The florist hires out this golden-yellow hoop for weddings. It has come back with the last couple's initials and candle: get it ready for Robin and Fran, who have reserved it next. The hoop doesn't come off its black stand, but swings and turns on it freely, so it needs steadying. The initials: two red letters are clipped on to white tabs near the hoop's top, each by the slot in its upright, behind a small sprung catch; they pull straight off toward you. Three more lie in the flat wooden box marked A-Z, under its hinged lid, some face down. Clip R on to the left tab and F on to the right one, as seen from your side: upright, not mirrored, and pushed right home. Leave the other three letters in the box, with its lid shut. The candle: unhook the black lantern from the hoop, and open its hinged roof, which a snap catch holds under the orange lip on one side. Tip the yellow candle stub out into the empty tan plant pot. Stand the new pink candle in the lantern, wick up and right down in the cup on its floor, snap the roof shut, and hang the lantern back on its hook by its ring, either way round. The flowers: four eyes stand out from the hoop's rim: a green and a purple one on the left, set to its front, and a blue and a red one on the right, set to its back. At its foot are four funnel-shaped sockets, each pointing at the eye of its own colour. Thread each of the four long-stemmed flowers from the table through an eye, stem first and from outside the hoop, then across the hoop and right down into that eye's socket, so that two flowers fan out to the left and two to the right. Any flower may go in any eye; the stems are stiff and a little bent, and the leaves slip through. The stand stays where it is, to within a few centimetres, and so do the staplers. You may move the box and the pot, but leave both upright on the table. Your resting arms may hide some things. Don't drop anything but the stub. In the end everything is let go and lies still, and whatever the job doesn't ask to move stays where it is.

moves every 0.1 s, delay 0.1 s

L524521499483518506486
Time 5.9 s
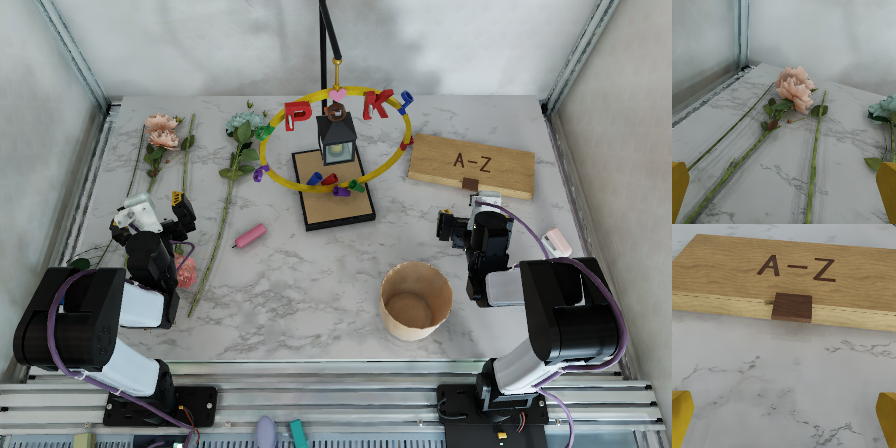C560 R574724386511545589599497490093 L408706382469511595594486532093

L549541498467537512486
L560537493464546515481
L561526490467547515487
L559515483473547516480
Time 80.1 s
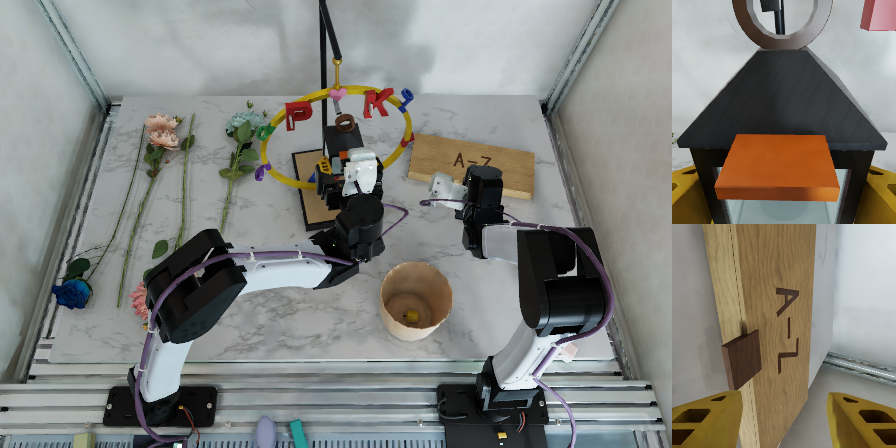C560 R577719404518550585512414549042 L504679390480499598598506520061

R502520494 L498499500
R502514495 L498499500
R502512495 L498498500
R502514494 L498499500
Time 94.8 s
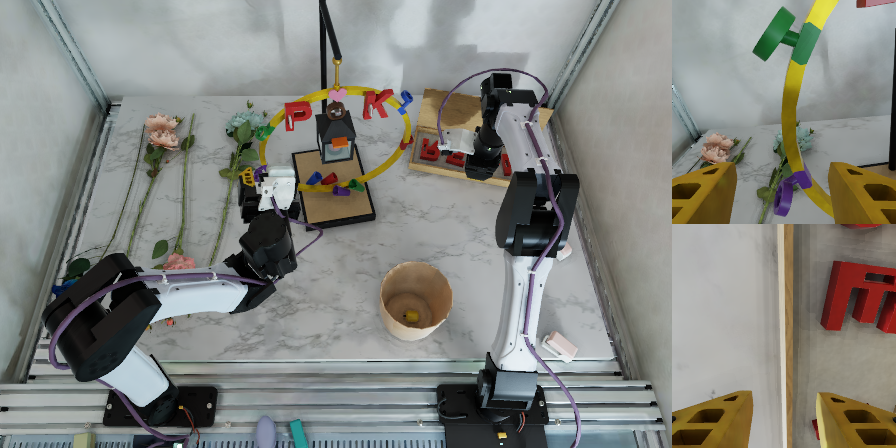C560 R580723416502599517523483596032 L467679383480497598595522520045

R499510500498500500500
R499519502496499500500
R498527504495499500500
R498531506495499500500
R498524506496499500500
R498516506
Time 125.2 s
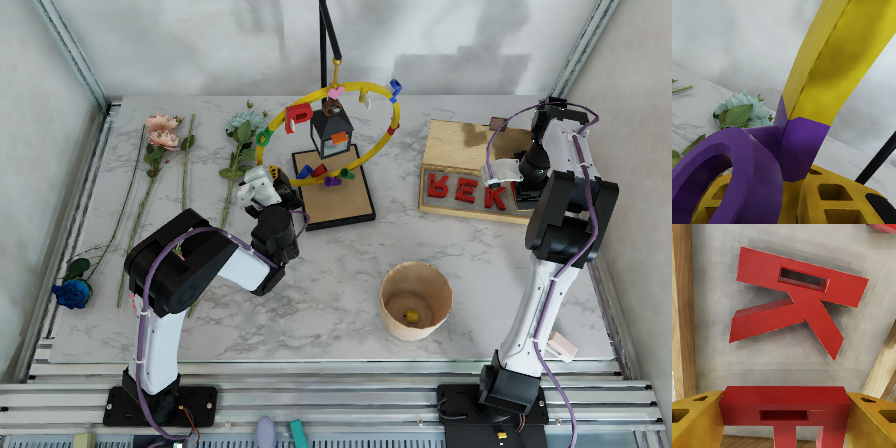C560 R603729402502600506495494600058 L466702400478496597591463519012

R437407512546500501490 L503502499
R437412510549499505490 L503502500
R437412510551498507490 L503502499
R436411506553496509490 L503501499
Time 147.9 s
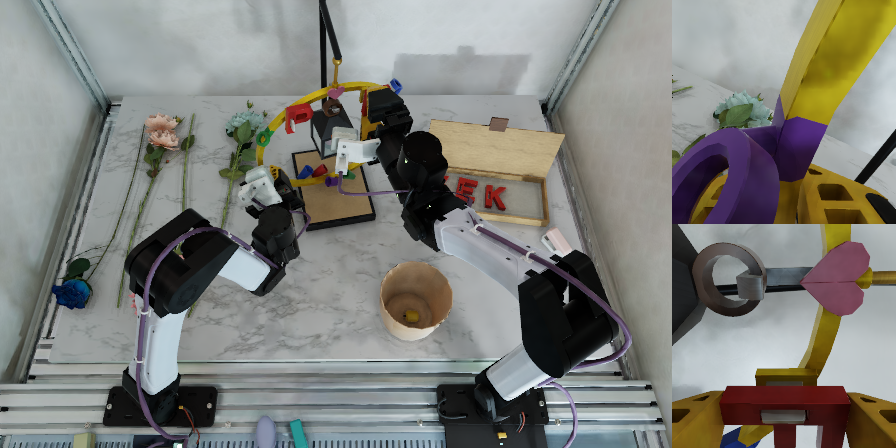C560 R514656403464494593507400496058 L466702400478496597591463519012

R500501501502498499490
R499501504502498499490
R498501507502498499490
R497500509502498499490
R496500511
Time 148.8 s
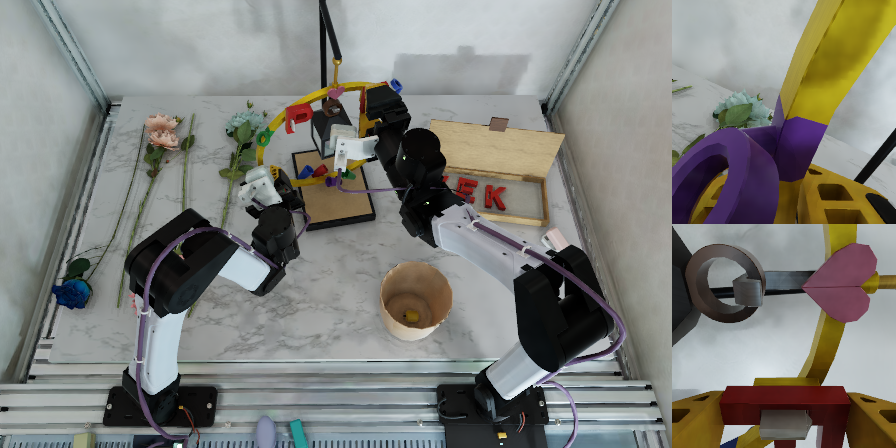C560 R513656405463493593506400495058 L466702400478496598591463519012

R499501505
R499501505
R499501504
R499500503
R499501503
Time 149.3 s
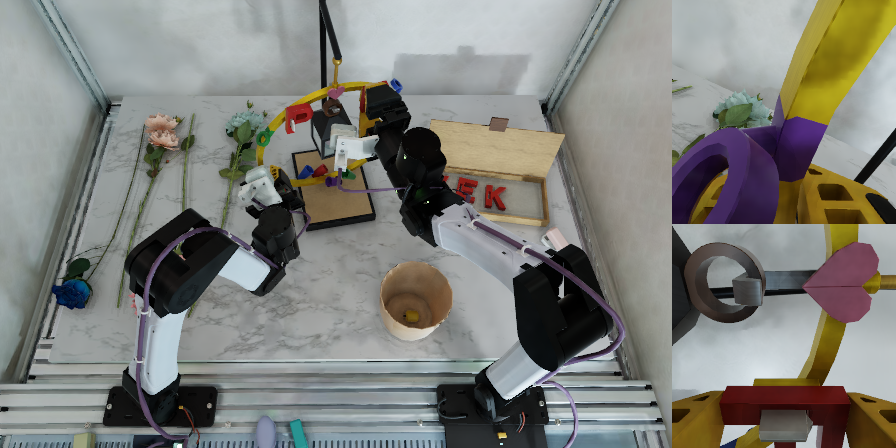C560 R513656405463493593506400495058 L466702400478496598591463519012

R501501500
R504501496500500500490
R504501496500500500523
R504501496500500500523
R504501496500500500520
R504501496
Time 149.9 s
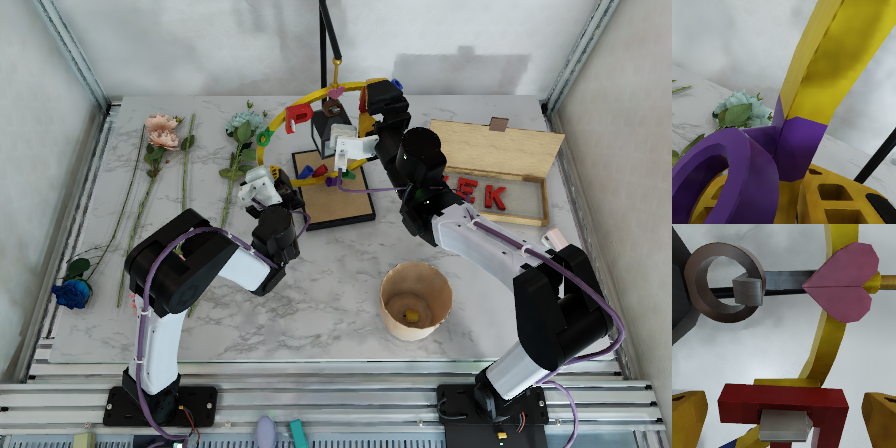C560 R513656405463493593506400495079 L466702400478496598591463519012

R503501496
R503502496
R508503486499501500500
R513504477499502500500
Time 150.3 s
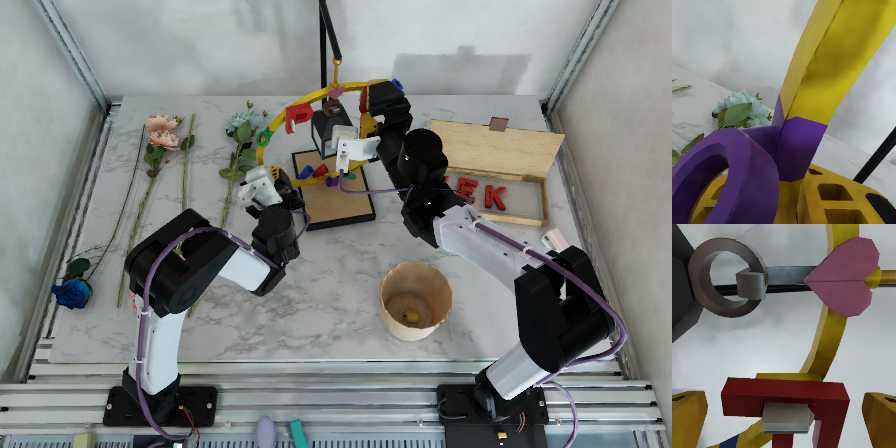C560 R514657404463493593506400495079 L466702400478496598591463519012

R518505468499506499500
R518505464499509499500
R497503460499508498505
R474501455499506498505
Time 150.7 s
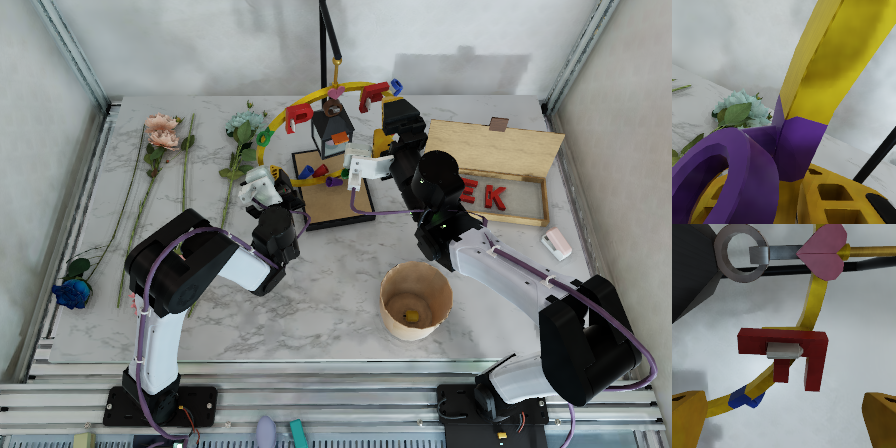C560 R520657396466493594506400495079 L466702400479497598591463519012

R452501456499503498506
R446504459499503497500
R440509471498502496500
R433511483498500496500
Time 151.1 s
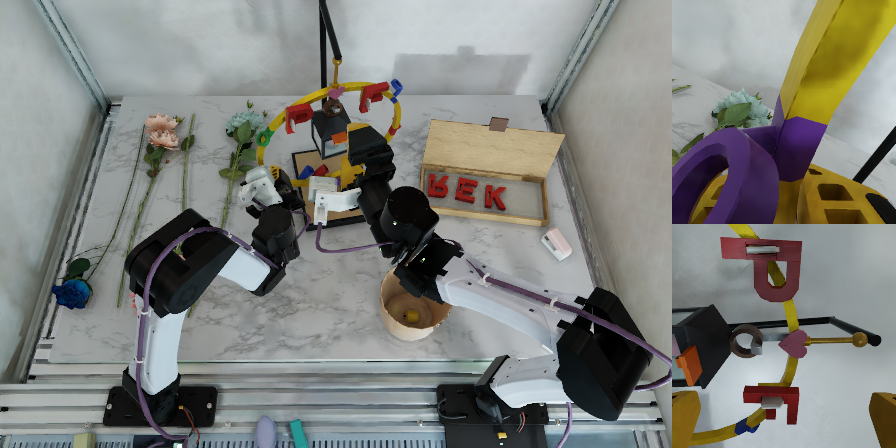C560 R502655377461491592506400493086 L466702400479497598591463519012

R449506510499503497500
R468498528500506500500
R488493526501507501500
R496493518501506501500
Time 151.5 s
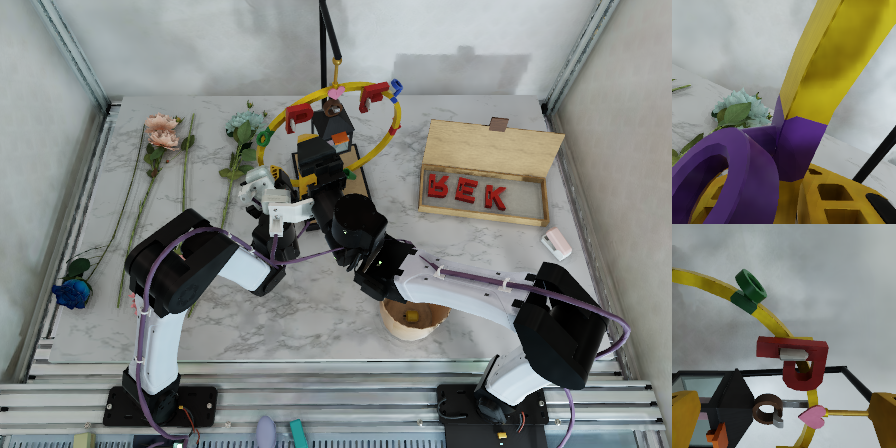C560 R486657377459494591503400494086 L466702400479497598591463519012

R499497509500504500500
R497499507500503500500
R497499506500503500500
R497499506500503500500
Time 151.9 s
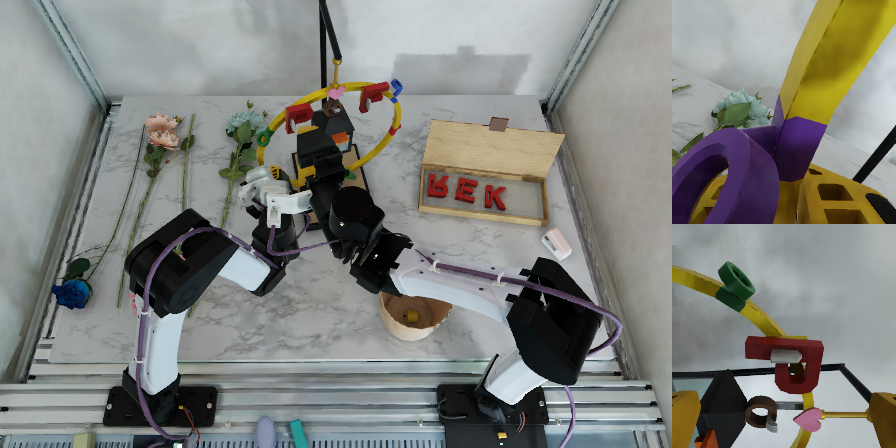C560 R486656379460493592504400494086 L466702400479497598591463519012

R497500506
R498502504
R499503502
R500502501
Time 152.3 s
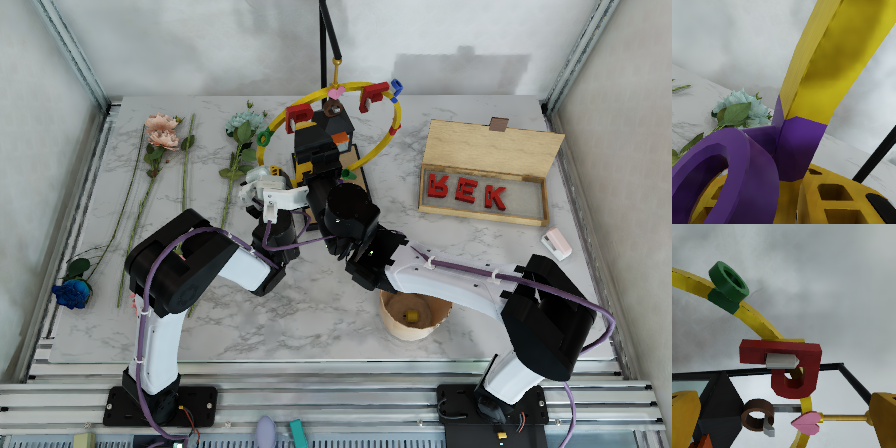C560 R485656380462492592504400493086 L466702400479497598591463519012

hold
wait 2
R495500508
R491500516
R489500522
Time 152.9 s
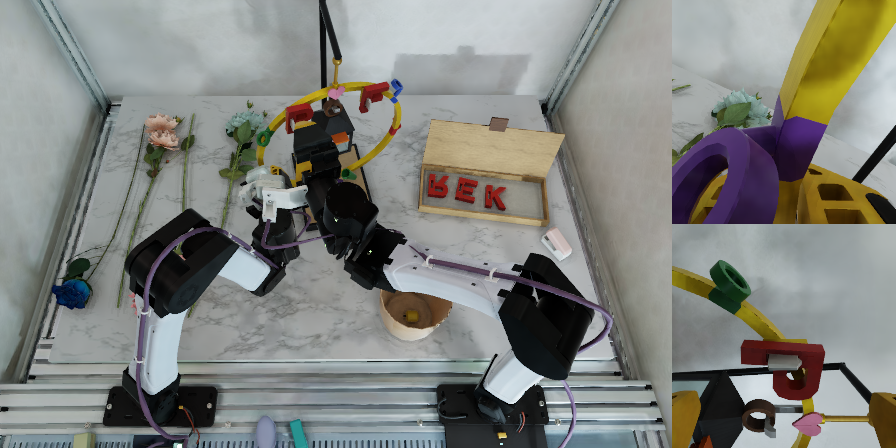C560 R485656381463493593504400494086 L466702400479497598591463519012

R489501523
R489501519
R489501516499497500500
R489502512499497499500
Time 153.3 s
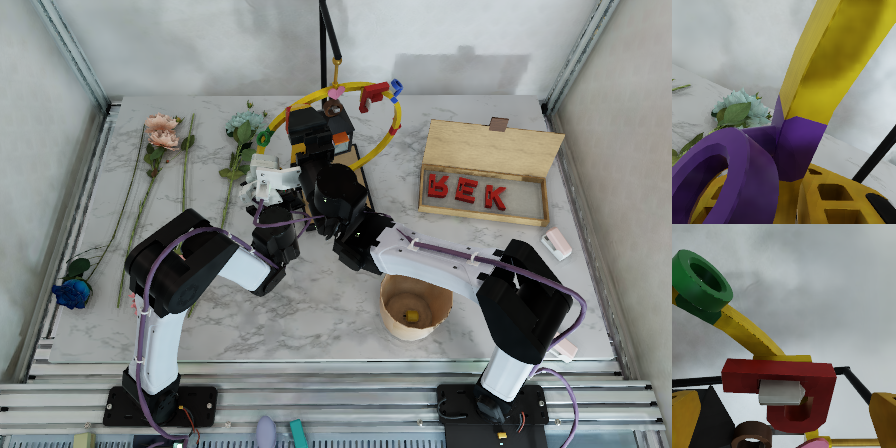C560 R483655390467491594505400492086 L466702400479497598591463519012

R490503512498497499500
R491505507498497499500
R493506503498496498500
R494508500497496498500
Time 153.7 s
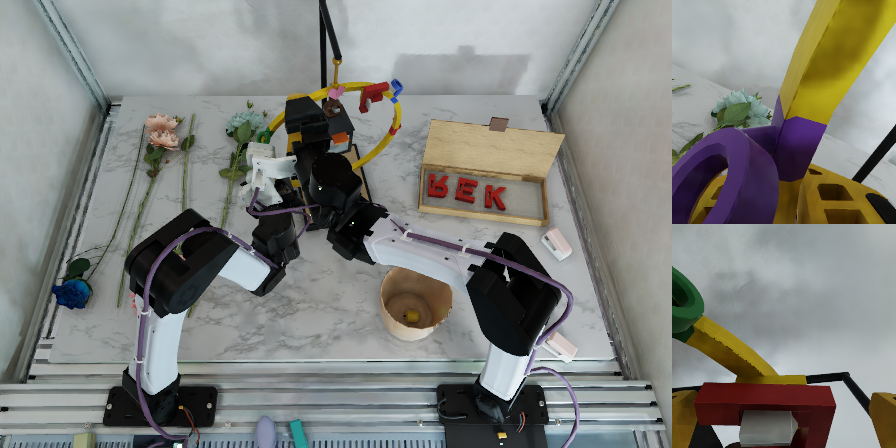C560 R482653394468490594506401491086 L466702400479497598591463519012

R494508499497496498500
R494507499497497498500
R495506499498497499500
R496505499498497499500
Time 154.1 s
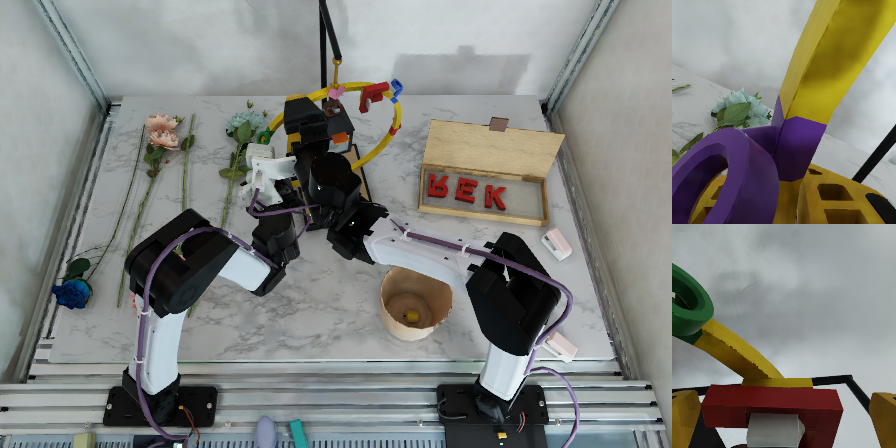C560 R481654394467491594505400492086 L466702400479497598591463519012

R496504499
R498503500
hold
hold
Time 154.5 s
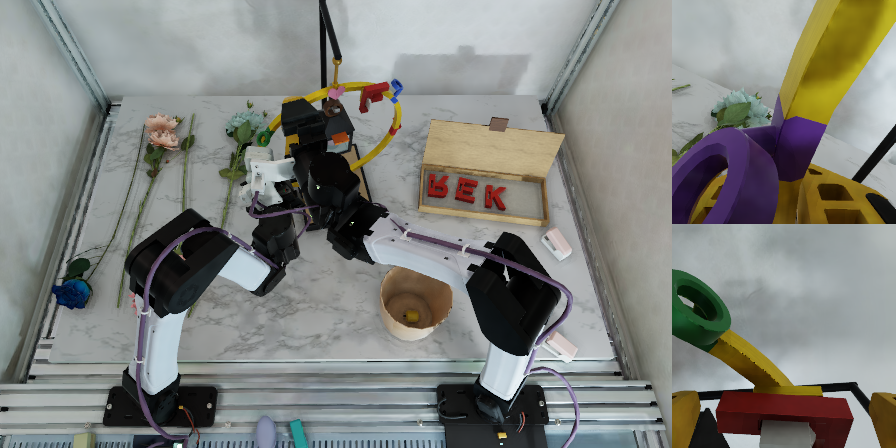C560 R480655393464493593504400494086 L467702400479497598591463518012

hold
hold
R501499500500500501460
R501499500500500501460
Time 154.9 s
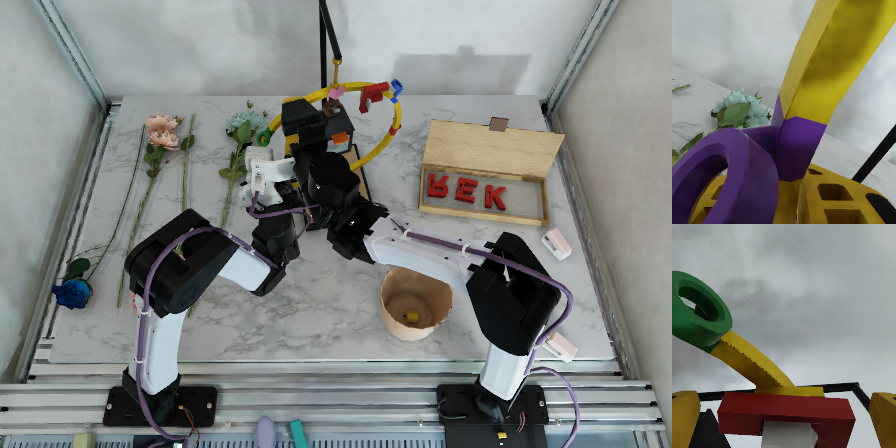C560 R480656393464493593504400494086 L467702400479497598591463518012

R500499500500500500460
R500500500500500500460
R501500500500500500460
R500500500500500500460
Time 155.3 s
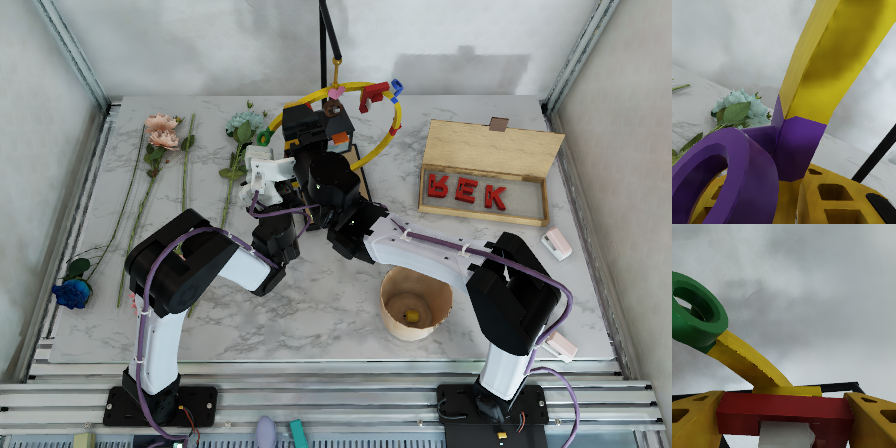C560 R480655393464493593505400494058 L467702400479497598591463518012

R502501494
R505502489
R507503483
R509504477
R513504472
R515504468 L497499501
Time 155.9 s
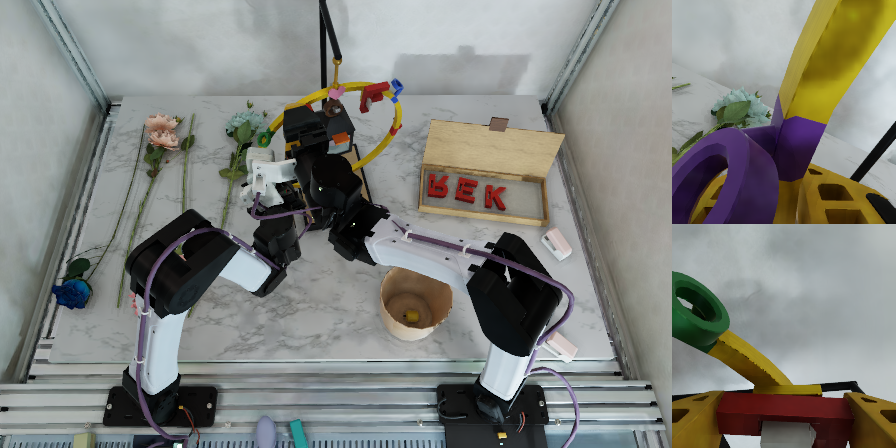C560 R481655393463492593505400493058 L467702399479497598591463519012

R514504468 L496499503
R512504470 L494498504
R510503476 L493498504
R510501480 L494498502
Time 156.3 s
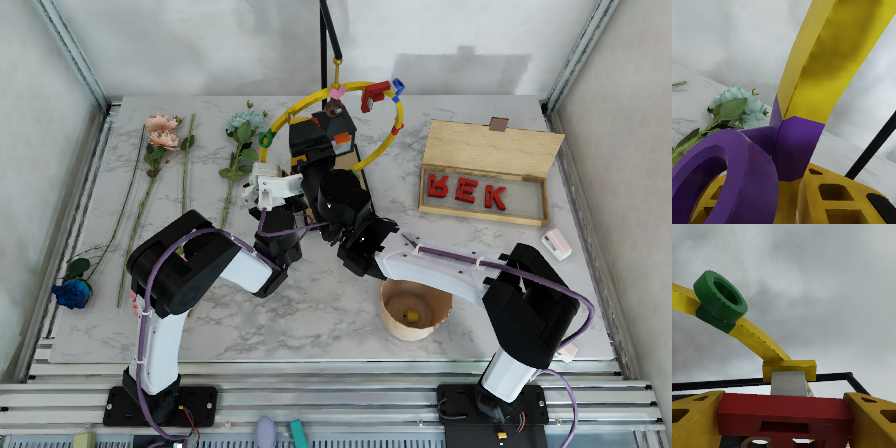C560 R483657386463493592504400494058 L468702399480497598591463517013

R511497482501503501490 L494498502
R511495482501502502490 L493498501
R511494482501502502490 L494498501
R511494482501502502490 L494498501
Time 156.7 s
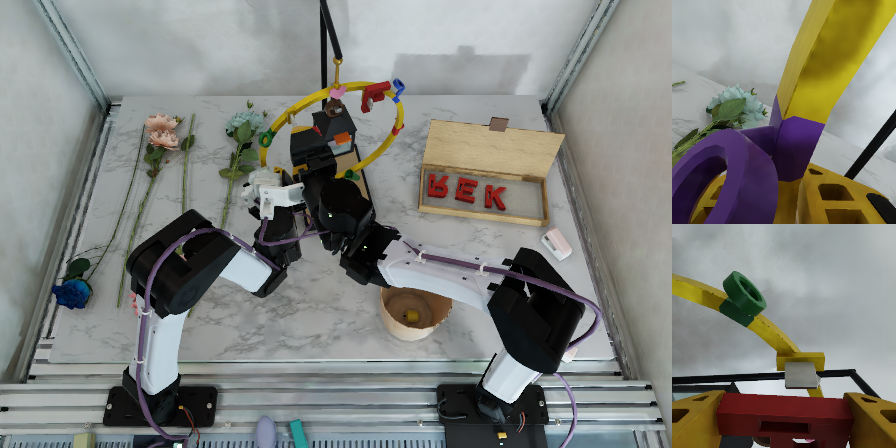C560 R483659383463494593503400495058 L468702399481497598591463517013

R510493485502502502490 L493498501
R509494487502502502490 L493498501
R508494489502502502490 L494498501
R508493490502502502490 L494498501
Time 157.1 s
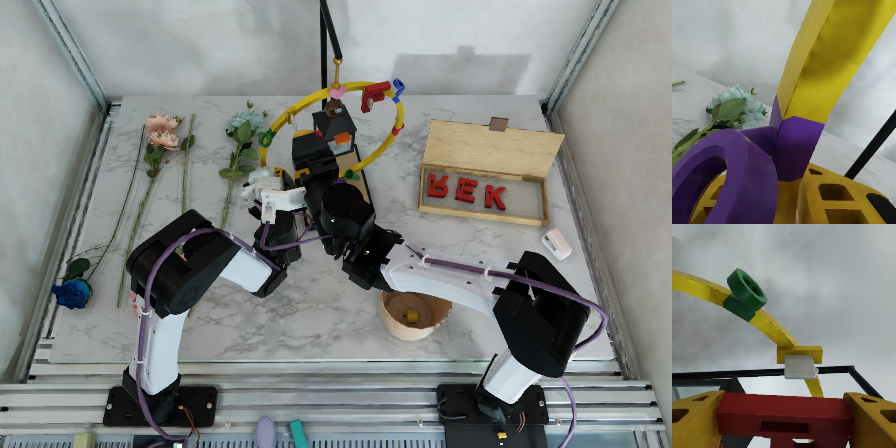C560 R484659381463495593503400495058 L468702399481497598591463517013

R507492490502501502490 L493498501
R507492490502501502490 L493498501
R506492491502501502490 L493498501
R505493495 L493498501
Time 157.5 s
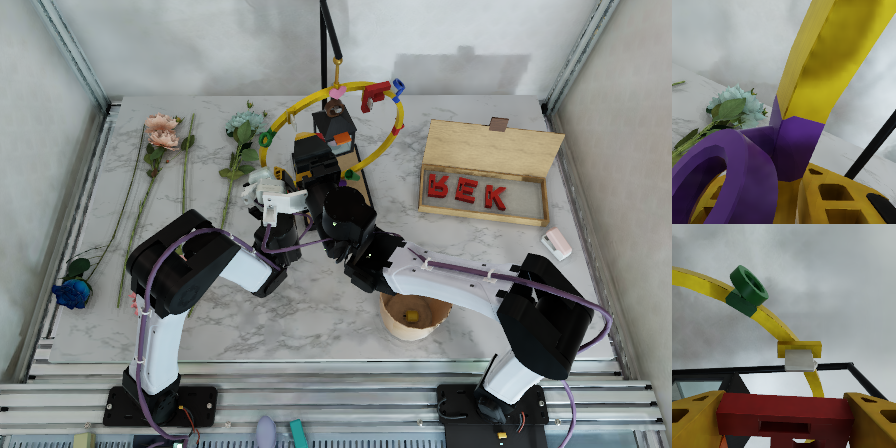C560 R485659380464495593503400495058 L468702399481497598591463517013

R503496498 L494498501
L494498501
L493498501
L494498501
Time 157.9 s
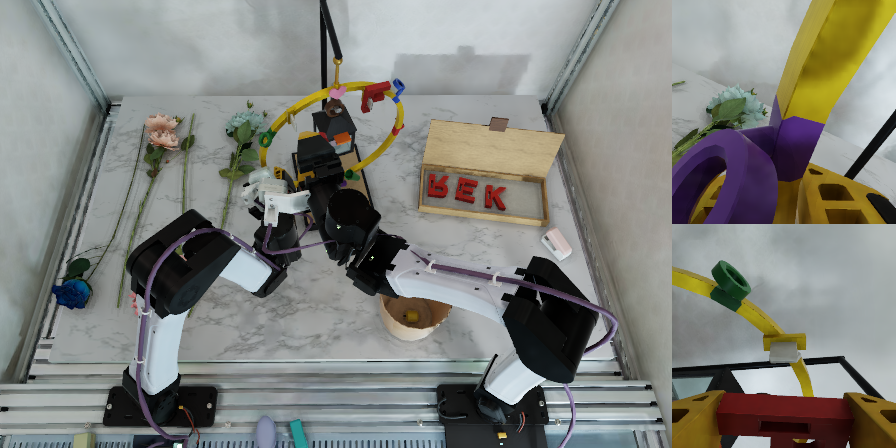C560 R486657379465492593505400494058 L468702399481497598591463517013

L494498501
L493498501
R520528504486500487490 L493498501
R541556508472500475490 L494498501
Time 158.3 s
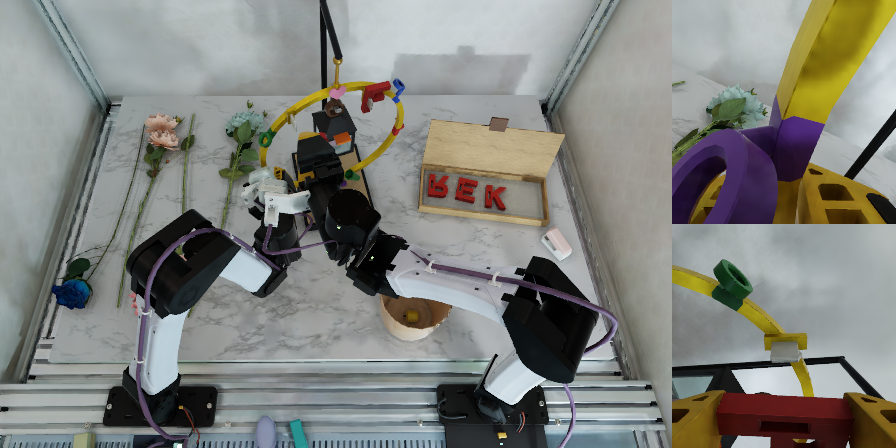C560 R487657379465493593504400494058 L468702399481497598591463517013

R560562511465500473490 L493498501
R570561514463502476490 L494498501
R568561510462501481490 L494498501
R565558506461501485490 L493498501
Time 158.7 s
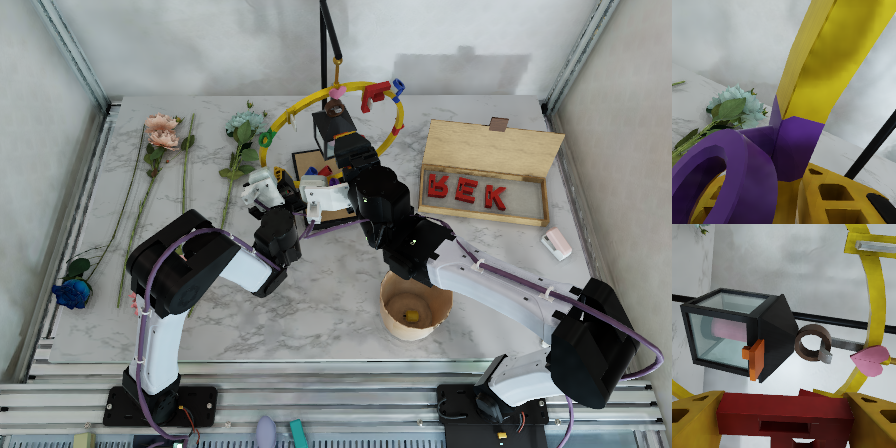C560 R507667383472523593483403519058 L468702399481497598591463517013

R566548503461502490490 L493498501
R567537501462504495490 L493498501
R569530498463507498490 L494498501
R570530496463509499490 L494498501
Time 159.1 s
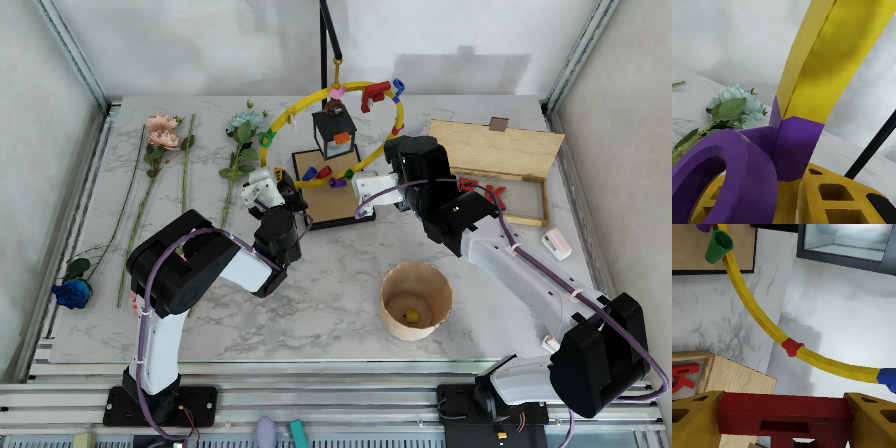C560 R528679388483552583474416548058 L468702399481497598591463517013

R568533496463510499490 L493498501
R567540496461511498490 L493498501
R565544497461511498490 L494498501
R565541497462511499490 L494498501
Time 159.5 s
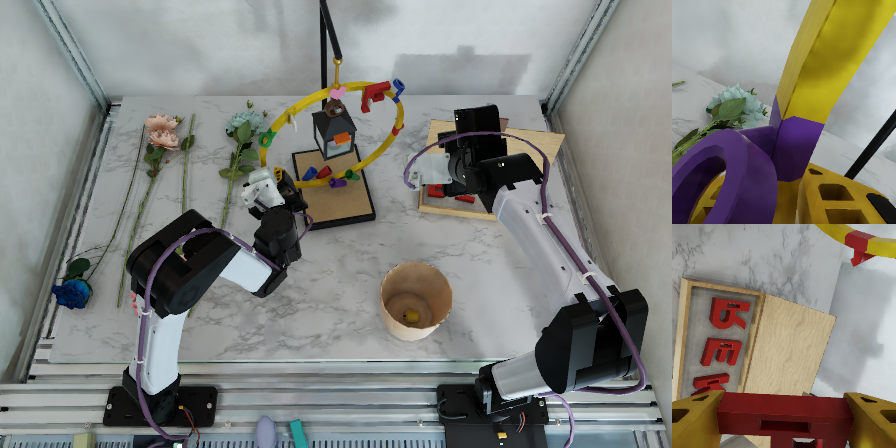C560 R553683391496573568484432572058 L468702399481497598591463517013

R564540499465511501490 L493498501
R563540500467511503490 L493498501
R561543501470510504490 L494498501
R560545502472509506490 L494498501
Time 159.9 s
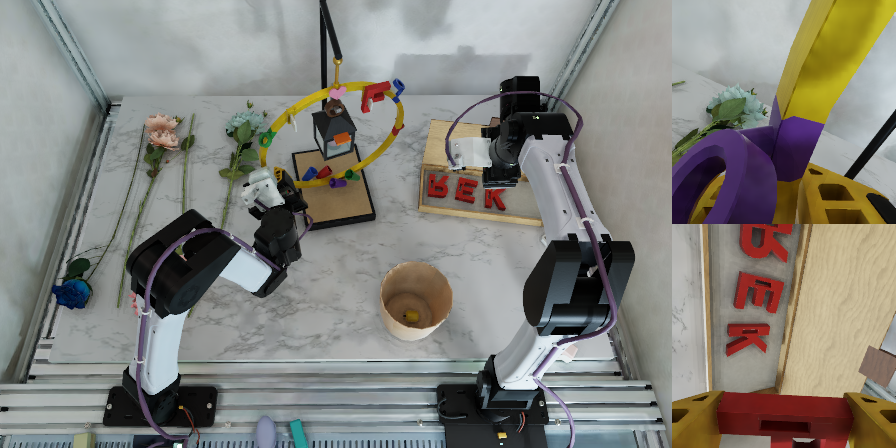C560 R577692397508589545497455589058 L468702399481497598591463517013

R560547502476509507490 L493498501
R560548502479510509490 L493498501
R546552498480508509490 L494498501
R532555494480505510490 L493498501
